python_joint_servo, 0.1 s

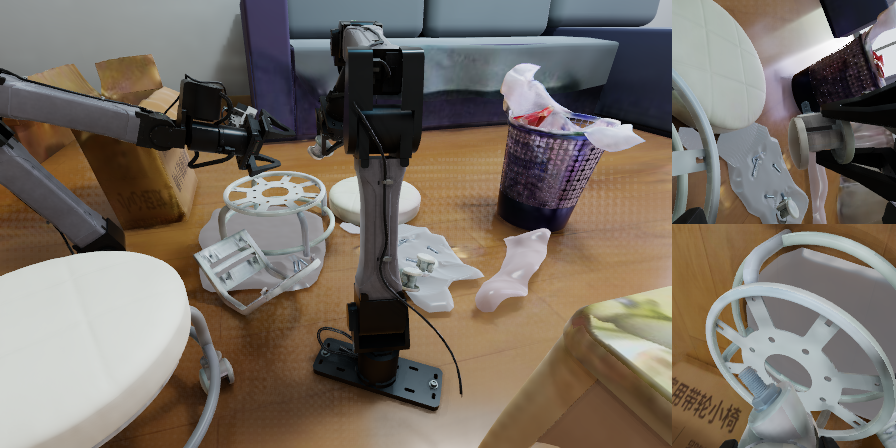R joints 25 104 113 -74 -18 82, 359 -56 250, 23 46 -86, -75 -48 -45, 40. L joints -41 66 44 6 0 -62, 303 26 249, 73 -62 -28, -12 -52 84, 86. Camera -361 -340 488, 81 29 -50, 34 -94 0
right.servo_j([0.428, 1.822, 1.979, -1.285, -0.312, 1.437])
right.gripper.move(0.040)
left.servo_j([-0.708, 1.148, 0.772, 0.099, 0.004, -1.086])
left.gripper.move(0.086)

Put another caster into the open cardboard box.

right.servo_j([0.454, 1.846, 2.009, -1.297, -0.350, 1.465])
right.gripper.move(0.024)
left.gripper.move(0.087)
